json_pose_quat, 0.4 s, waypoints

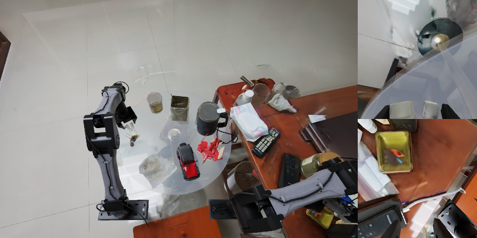R 14 -452 203, -24 -23 -94, -71 70 1, 40. L 413 268 17, -11 -8 -99, 53 -85 1, 58. Camera -41 16 898, 48 -2 -87, -1 -100 2
{"right": {"position": [0.014, -0.452, 0.203], "rotation": [0.157, 0.381, -0.909, 0.060], "gripper": 0.040}, "left": {"position": [0.413, 0.268, 0.017], "rotation": [0.024, 0.958, 0.277, -0.067], "gripper": 0.058}}

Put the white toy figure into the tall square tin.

{"right": {"position": [0.014, -0.452, 0.202], "rotation": [0.156, 0.381, -0.909, 0.060], "gripper": 0.039}, "left": {"position": [0.413, 0.268, 0.015], "rotation": [0.024, 0.958, 0.277, -0.068], "gripper": 0.035}}
